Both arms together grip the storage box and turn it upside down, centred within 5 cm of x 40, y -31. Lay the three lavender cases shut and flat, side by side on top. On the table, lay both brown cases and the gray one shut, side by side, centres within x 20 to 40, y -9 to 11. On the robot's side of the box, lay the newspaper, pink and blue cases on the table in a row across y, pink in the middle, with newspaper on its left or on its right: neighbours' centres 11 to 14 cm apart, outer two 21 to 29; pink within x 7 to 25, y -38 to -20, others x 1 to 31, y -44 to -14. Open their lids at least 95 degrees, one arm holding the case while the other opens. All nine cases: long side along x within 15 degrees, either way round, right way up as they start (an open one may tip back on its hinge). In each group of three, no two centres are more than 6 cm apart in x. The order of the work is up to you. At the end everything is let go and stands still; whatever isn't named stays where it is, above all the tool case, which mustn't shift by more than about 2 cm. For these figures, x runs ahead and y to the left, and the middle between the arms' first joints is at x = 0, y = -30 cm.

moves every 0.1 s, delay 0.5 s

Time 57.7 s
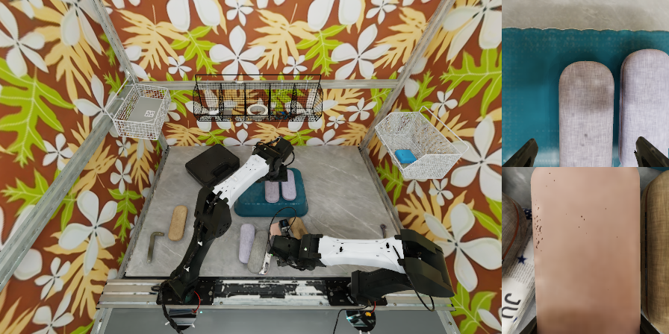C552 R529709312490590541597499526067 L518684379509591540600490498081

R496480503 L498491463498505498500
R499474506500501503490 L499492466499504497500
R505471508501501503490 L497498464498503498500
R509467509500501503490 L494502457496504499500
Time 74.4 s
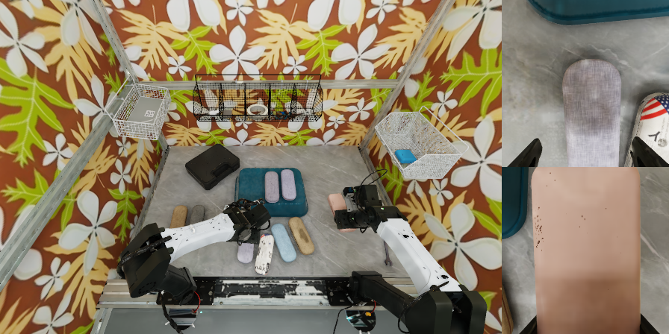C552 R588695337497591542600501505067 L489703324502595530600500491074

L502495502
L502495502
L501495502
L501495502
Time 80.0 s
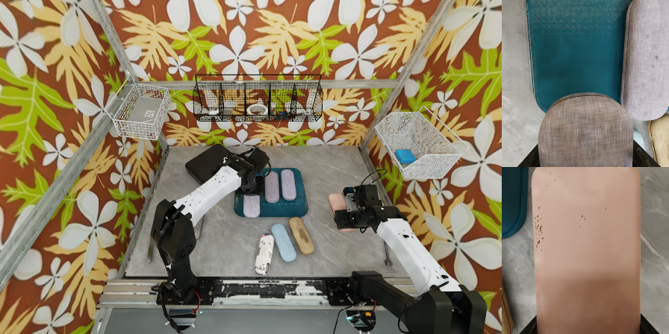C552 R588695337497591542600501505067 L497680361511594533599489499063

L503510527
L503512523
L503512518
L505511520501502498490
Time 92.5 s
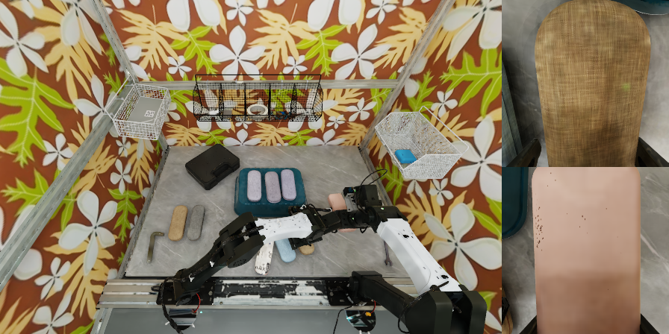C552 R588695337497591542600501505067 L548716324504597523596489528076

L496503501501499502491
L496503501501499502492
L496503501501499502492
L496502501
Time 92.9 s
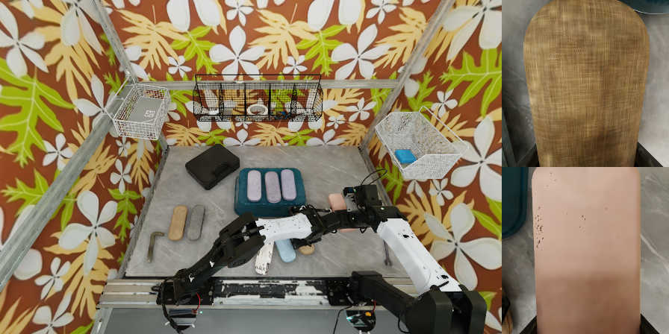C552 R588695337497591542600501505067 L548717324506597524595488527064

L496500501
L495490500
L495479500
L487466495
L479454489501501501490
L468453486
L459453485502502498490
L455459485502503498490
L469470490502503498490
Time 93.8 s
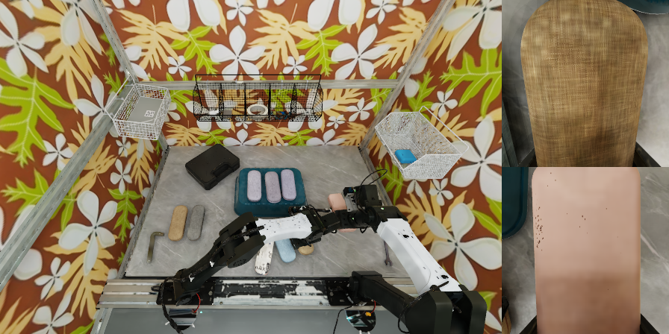C552 R588695337497591542600501505067 L548717324505597523595489528063

L473477494502504497490
L470481496502504497490
L459481496502505498490
L468478500502504497490
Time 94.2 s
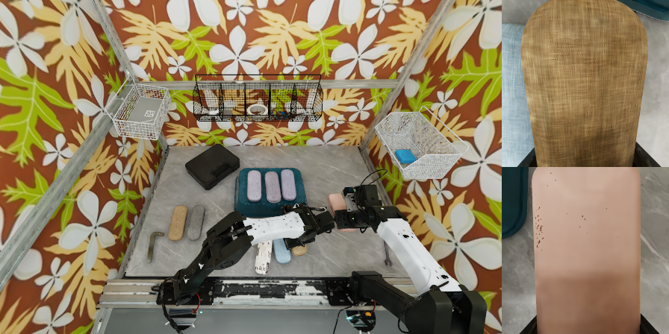C552 R588695337497591542600501505067 L538708321503597523596491527063

L470478503503504495490
L467483503502504496490
L458487502501505497490
L467486503501504497490
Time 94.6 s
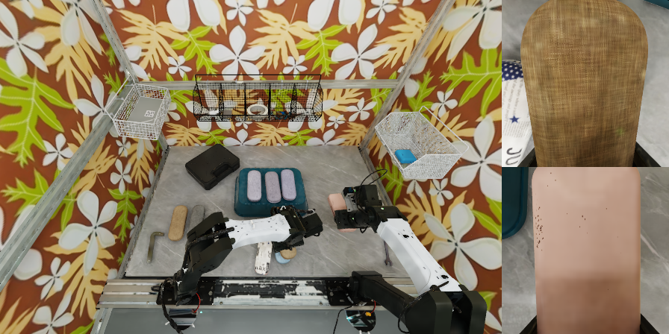C552 R588695337497591542600501505067 L526706317502597523597492524063

L470486504501505496490
L469488505502506496490
L461491505501506497490
L468490505501505497490
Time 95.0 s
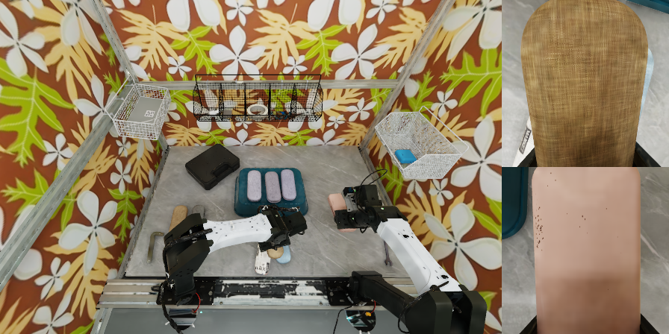C552 R588695337497591542600501505067 L514703317503597523597491522063

L470491506501506497490
L468494506501507497490
L461497508501507497490
L469495506501507497490
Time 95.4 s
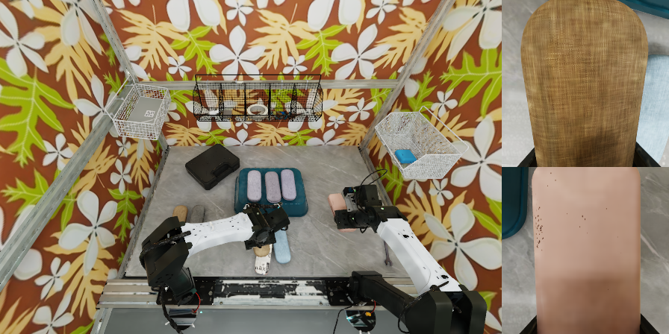C552 R588695337497591542600501505067 L504702319504597523598491520063

L473495509502508497490
L473497511502509497490
L465500514502508497490
L473498511502507497490
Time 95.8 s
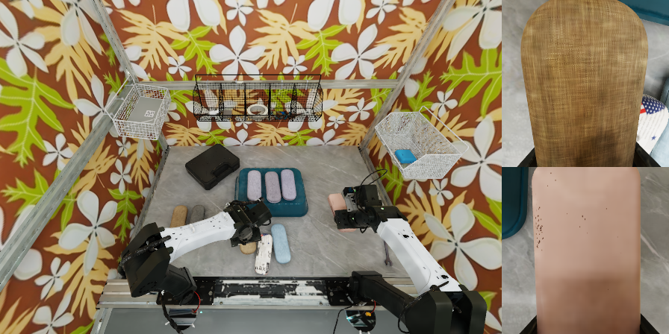C552 R588695337497591542600501505067 L491702321505597523598491518063

L476499513502509497490
L477501517503509496490
L470504521503509496490
L478501516503508497490
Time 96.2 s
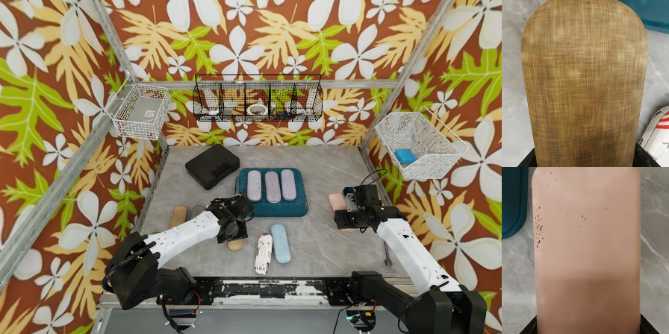C552 R588695337497591542600501505067 L477704325505597522598491516063

L485502517504509497490
L490505518504509497490
L489508519503508497490
L489508517503506497490
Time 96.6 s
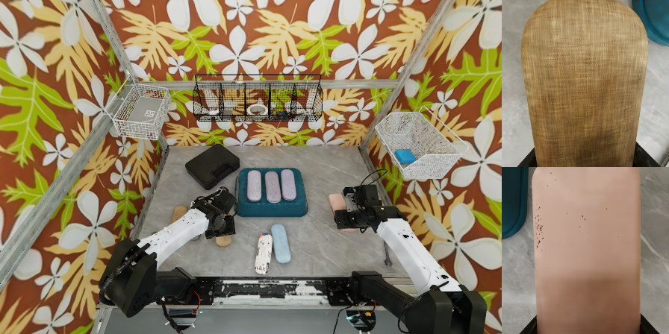C552 R588695337497591542600501505067 L466706329506598520598491515063

L496503513504506497490
L500503510504505497490
L502504508503505497490
L502506507503503497490
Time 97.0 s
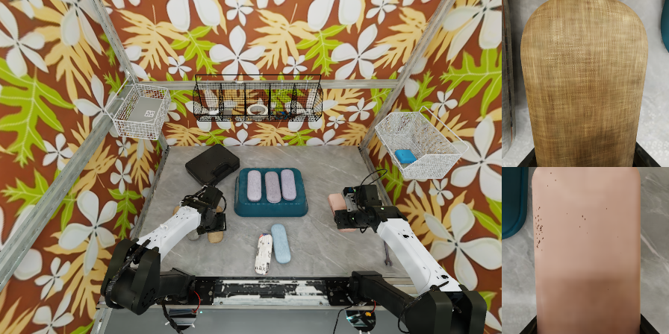C552 R588695337497591542600501505067 L458709334507598521599490511063

L501506507503502497490
L501505508503502497490
L502504508503502497490
L503504507503502498490
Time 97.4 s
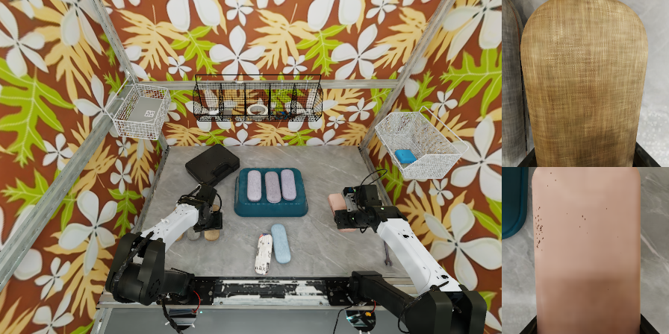C552 R588695337497591542600501505067 L455712337508597521599490508063

L504502505503502498490
L504499505503501497490
L504497505503501497490
L504497504503501498490
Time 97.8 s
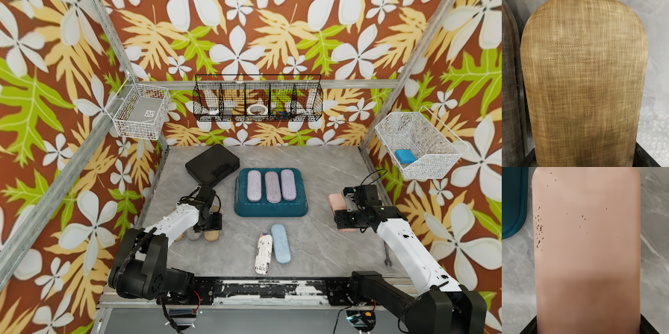C552 R588695337497591542600501505067 L454715338508598520599490507063

L504497504502501498490
L503497503502501498490
L503497503502501498490
L503496503502501498490
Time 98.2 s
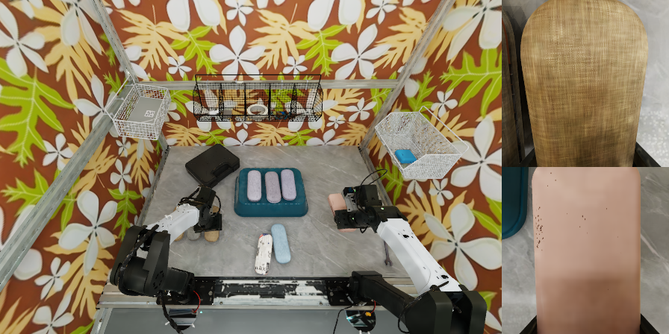C552 R588695337497591542600501505067 L454717338508597521599490507063

L503496503502501498490
L503496503502501498490
L503496503502501498490
L503496503502501498490
L503496503502501498490
L503496503502501498490
L502497503
L501497503
L501497502
L500497502
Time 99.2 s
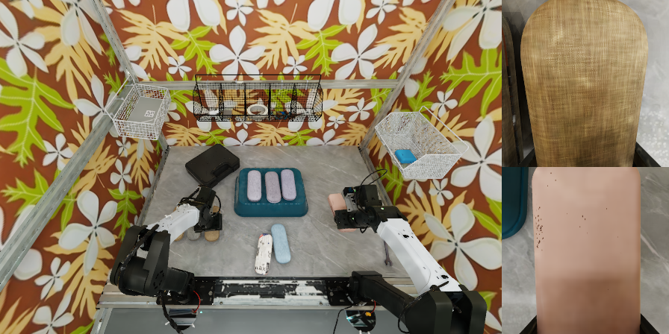C552 R588695337497591542600501505067 L454717338509597521599489506063

L500497502
L500497502
L500497502
L500497502
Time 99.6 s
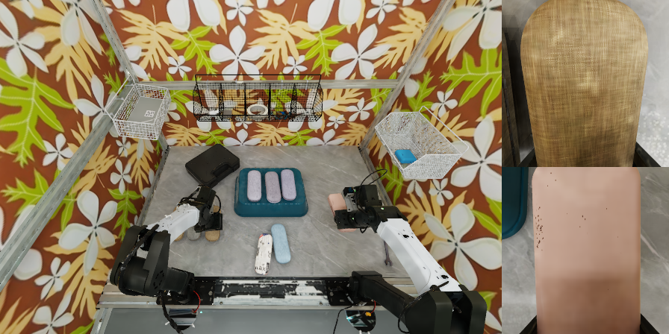C552 R588695337497591542600501505067 L455717339510597521599488505063

L500497502
L500497502
L500498501
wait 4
L500500500500500500508
hold
L500499500500500500514
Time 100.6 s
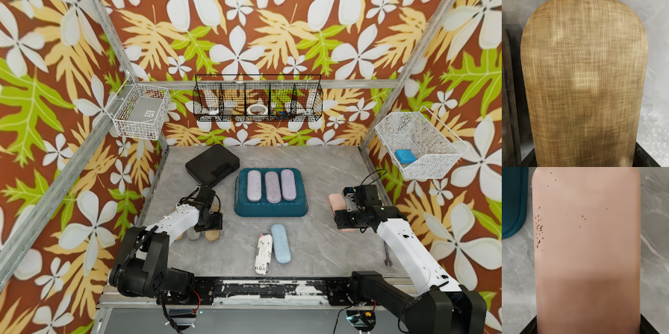C552 R588695337497591542600501505067 L455716339511597523599488505063

L500498500500500500511
L500488500500500500513
L500480499499500500506
L500468499
L500460498
L505465491497501501500
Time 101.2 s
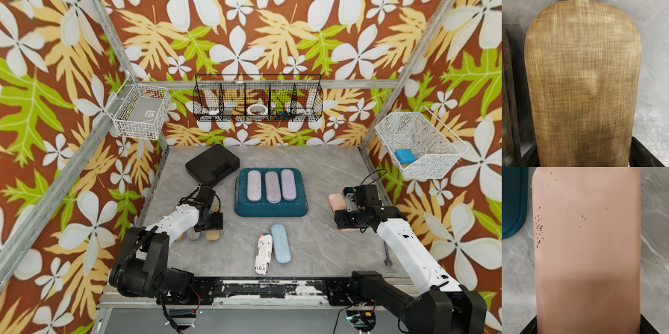C552 R588695337497591542600501505067 L455716339511597523599488505071

L510474483496502502500
L522488474495503504500
L531496470496504504500
L529499473497502504500
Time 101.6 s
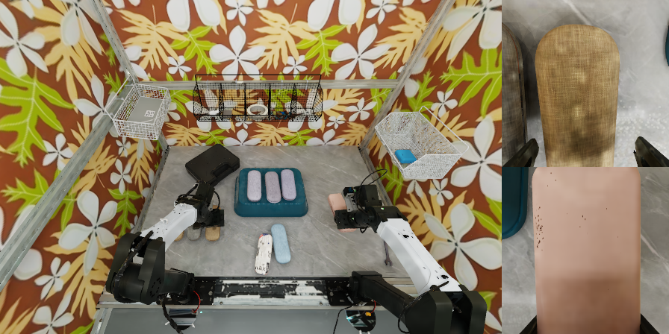C552 R588695337497591542600501505067 L455711340512596525599487505080

L527501476499500505505
L526504475499499506505
L528506474499500507500
L516506481499498506500
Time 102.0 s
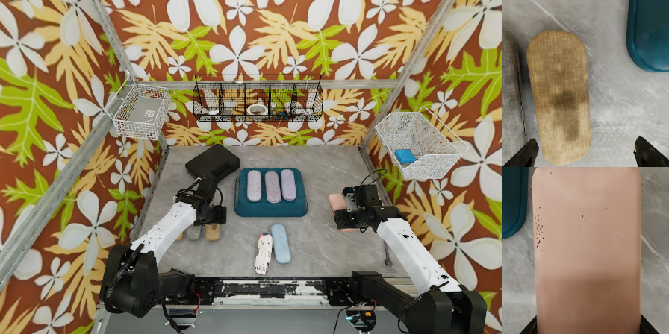C552 R588695337497591542600501505067 L459701339513595527599486501080

L515507483500497506500
L519508482500497507500
L528508477501500507500
L519507485500498506500
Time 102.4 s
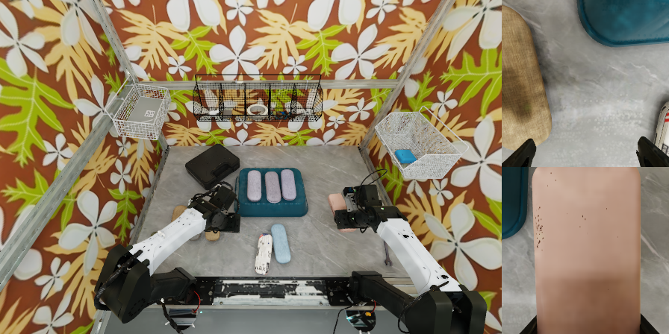C552 R588695337497591542600501505067 L474699330515595527599487490084

L520503490502497505500
L524500490504497505500
L533501484504500506500
L523502488503499505500
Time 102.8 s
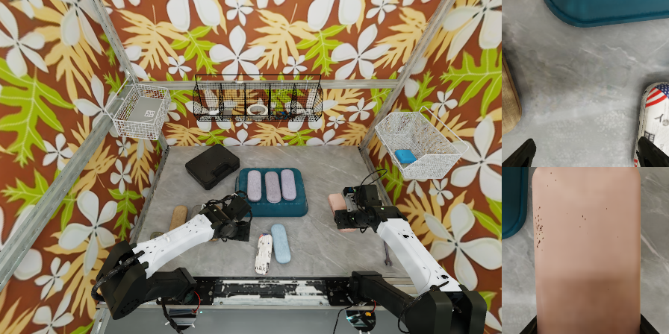C552 R588695337497591542600501505067 L482700323514595527598490485084

L518502492503498505500
L514502494504497505500
L517502492504499505500
L515503491503499505500
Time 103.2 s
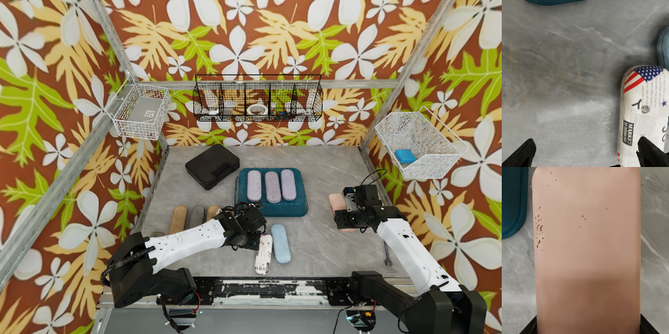C552 R588695337497591542600501505067 L491701317512596527598493481084

L511503495503498505500
L507503497503498505500
L505503498503498505500
L503503498503498506500
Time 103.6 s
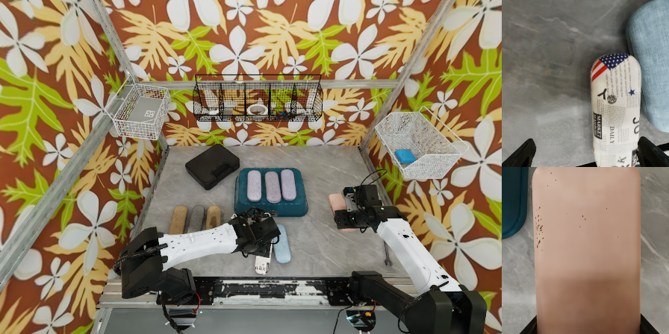C552 R588695337497591542600501505067 L499701313512595528597494478084

L504503498503498505500
L504503497502499506500
L503503497502499506500
L501503498502499506500
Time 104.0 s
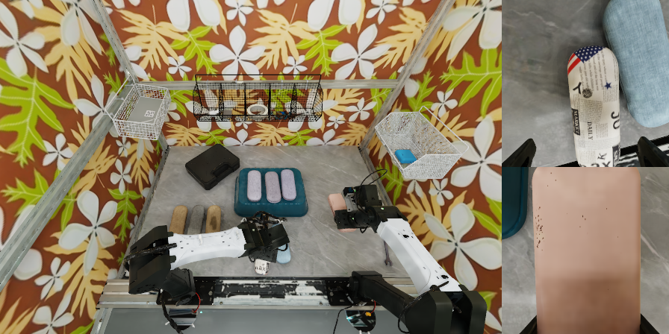C552 R588695337497591542600501505067 L504701310512595529597495476084

L498503500502498505500
L496504501502498505500
L495504501502498505500
L495504501502498505500
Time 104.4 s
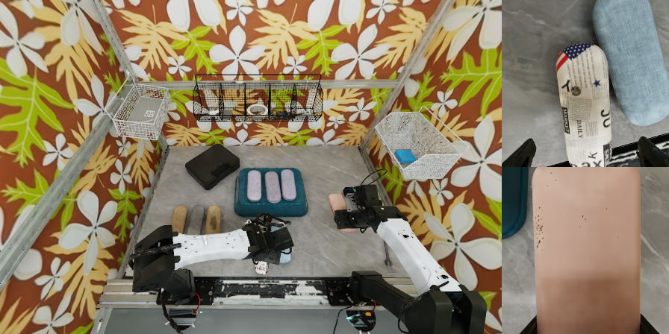C552 R588695337497591542600501505067 L507701309512595529597495475084

L495504501502498506500
L494504501502498506500
L494504501502498506500
L495504501502498505500
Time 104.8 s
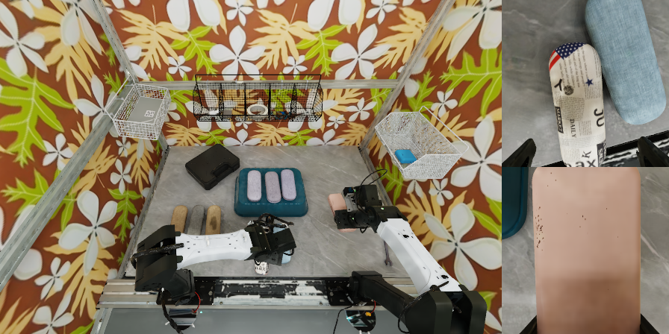C552 R588695337497591542600501505067 L509701308513595529597495475084

L495504501502498505500
L495504501502498505500
L495504501502498506500
L494504501502498506500
L496503501502499505500
L496502501502499504500
L497502501502499504500
L497502501501499503500
L497502501501499503500
L497502501501499503500
L497502500501499503500
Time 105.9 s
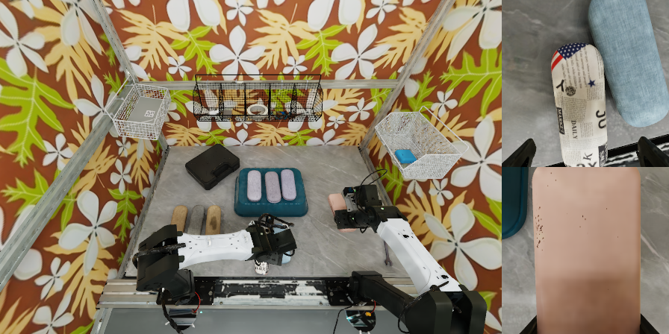C552 R588695337497591542600501505067 L508702308511595530597496476084

L497502500501499503500
L497502500501499504500
L497502500501499504500
L497502501501499503500
L497502501501499503500
L497502501501499503500
L494510488501497503500
L492518476501494503500
L490530474501493504500
L489537482501492504500
L493536494502493502500
L495534501502494502500
L498526502502497501500
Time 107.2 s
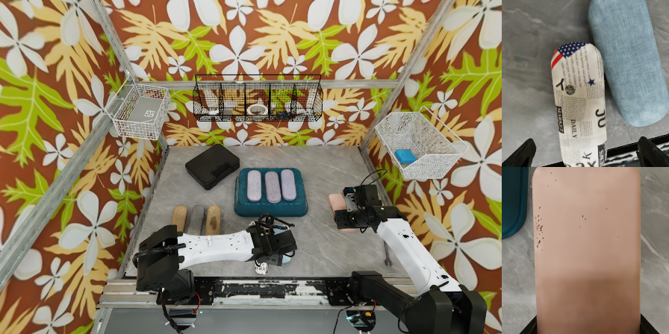C552 R588695337497591542600501505067 L508702308511595531597497476084

L499520503502498501500
L498515502502498501486
L496512502502498502486
L494510501502499503476
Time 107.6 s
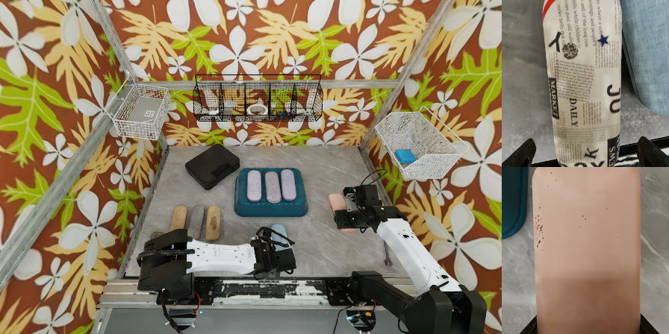C552 R588695337497591542600501505067 L506710300507595530598499479084

L493509501502499504483
L492509501502499504491
L492508501502499504500
L492508501502499504500
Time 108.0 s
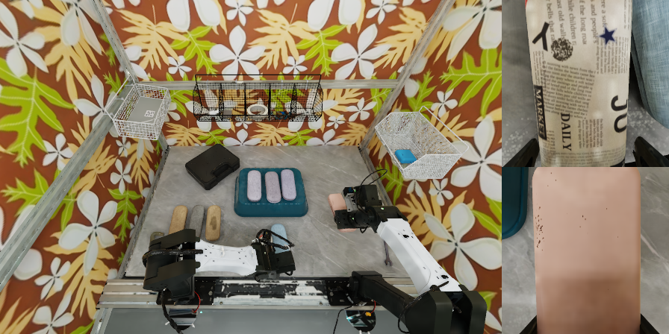C552 R588695337497591542600501505067 L507716300509595530598497481075

L492508501502499504500
L492507501502499504483
L492506501502499504483
L492497501501499504484
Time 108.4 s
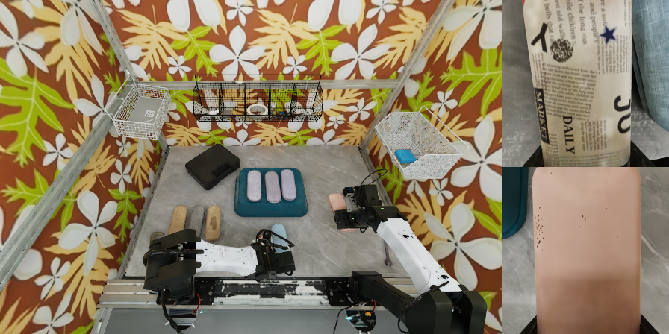C552 R588695337497591542600501505067 L507716300509595530598497482057

L492488501501499504490
L482480503501496504490
L473472505501494503490
L464474508502491501490
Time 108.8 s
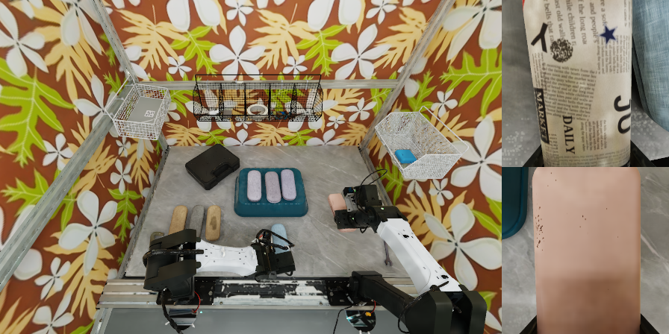C552 R588695337497591542600501505067 L507716300509595531598497482057

L455483511502489501490
L446496511501487503490
L456502507501490505490
L462502506501491504490
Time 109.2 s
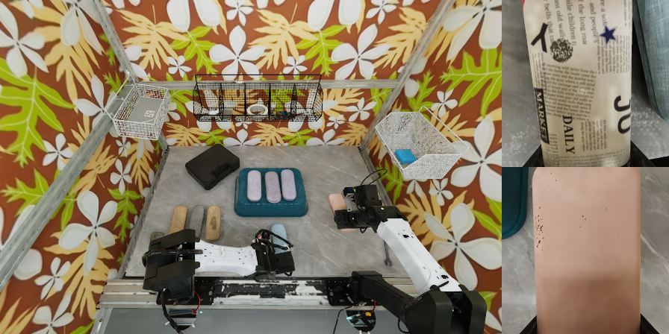C552 R588695337497591542600501505067 L505715300506595530598499482057

L469502506502493502490
L468503508502492502490
L472503507502493502490
L480501506502495502490
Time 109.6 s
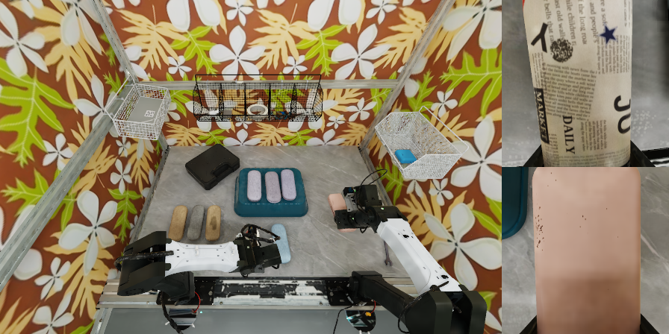C552 R588695337497591542600501505067 L494710302505595531600497492057

L485504505502496502490
L488505504502497501490
L489507504502497501490
L490506505502498501490
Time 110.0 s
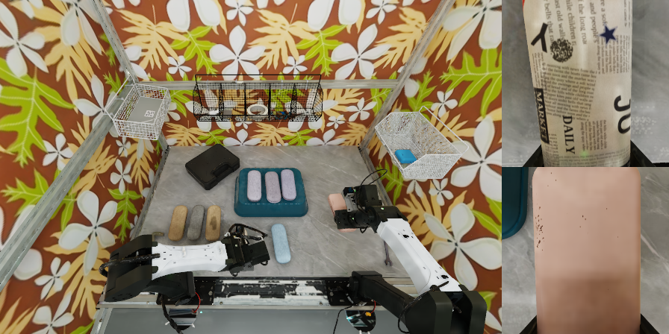C552 R588695337497591542600501505067 L484711304502595531600498500057

L493504505502498500490
L495504505
L497505504
L498504504
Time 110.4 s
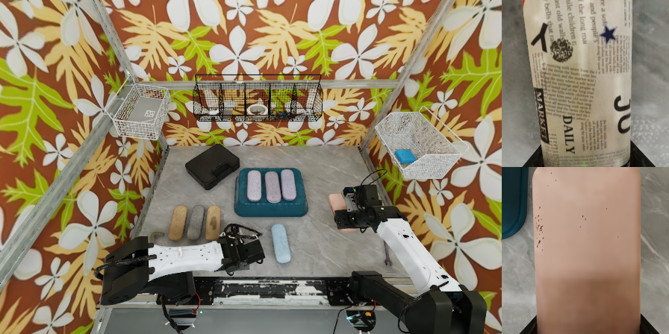C552 R588695337497591542600501505067 L481713304499595531600500503057

L497502504
L497501503
L496501503
L495501502
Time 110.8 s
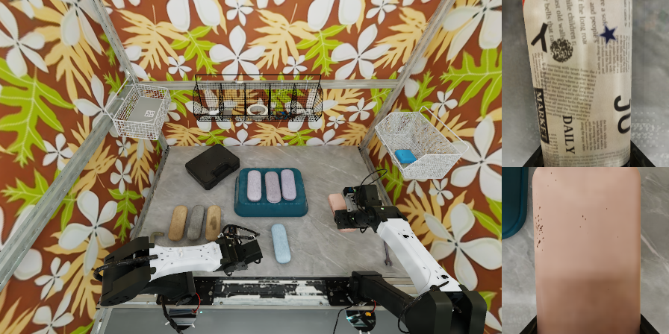C552 R588695337497591542600501505067 L479716304499595531600500505057

L495501502
L495501502
L495501502
L495501502
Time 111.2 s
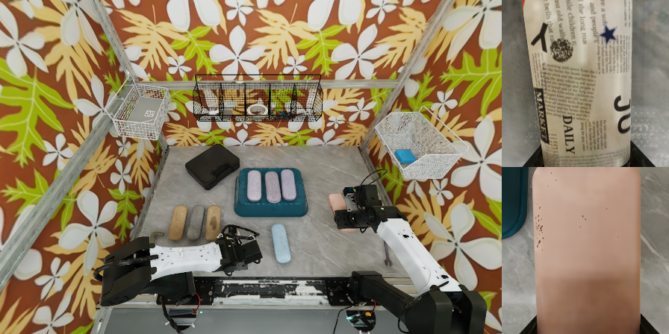C552 R588695337497591542600501505067 L479716305500595531600499505057

L495501502
L495501502
L495501502
L496501502
L497500502
L497500502
L497500502
L497500502
L497500502
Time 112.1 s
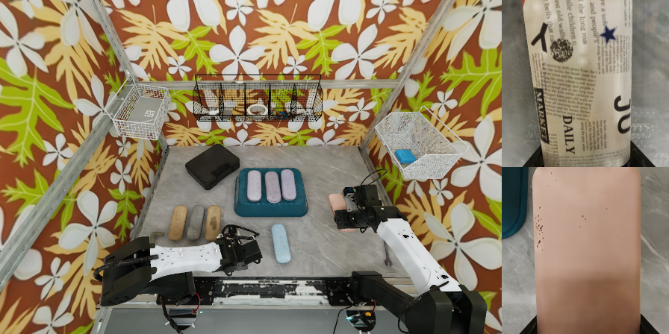C552 R588695337497591542600501505067 L479716305500595532600498505057

L497500501
L497498501501500501509
L498497500
L499494499500500501514
L500492498500501500512
L501481498499501500513
L503471498499501499506
L505458498
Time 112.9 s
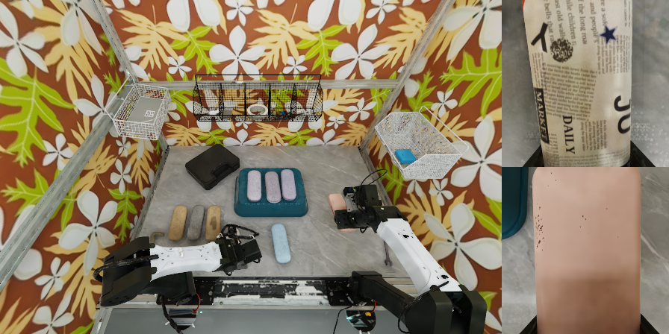C552 R588695337497591542600501505067 L479716306499595533600499506057

L504451497
L505457497497501500500
L506465496495501501500
L518480499492500502508
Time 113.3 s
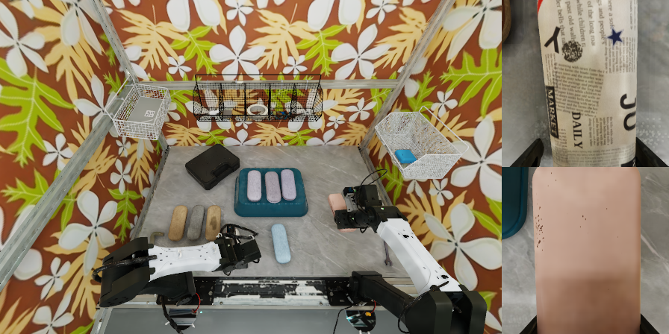C552 R588695337497591542600501505067 L477714306497594534600501506073

L530491501489500502508
L533498500489501500505
L538501500488501498507
L542500500488501496507
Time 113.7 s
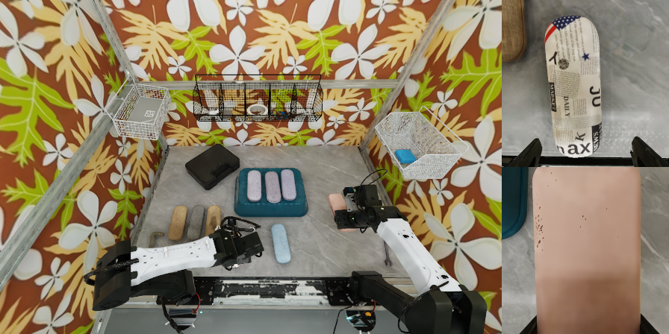C552 R588695337497591542600501505067 L480702307500594535600497506074

L549501503487500496500
L538501499489501496500
L537501498489500496500
L539501499488500496500
